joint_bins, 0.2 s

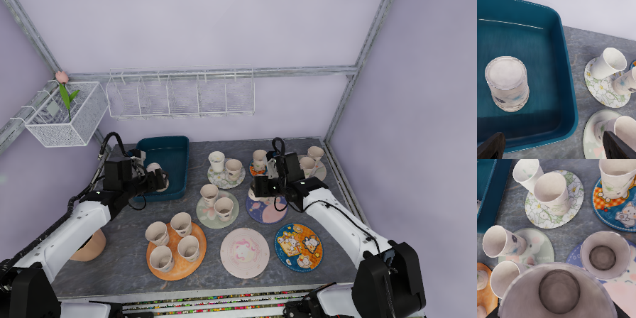R joints 17 81 62 -29 -12 14, 365 -157 176, 56 39 -73, 22 -92 -33, 69. L joints -8 83 58 -13 8 -17, 418 219 185, 75 -26 -61, -7 -95 31, 84. Camera -63 -49 818, 65 -4 -76, -6 -100 0

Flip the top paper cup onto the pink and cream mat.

126 125 112 140 143 108 176 133 144 133 137 119 150 231
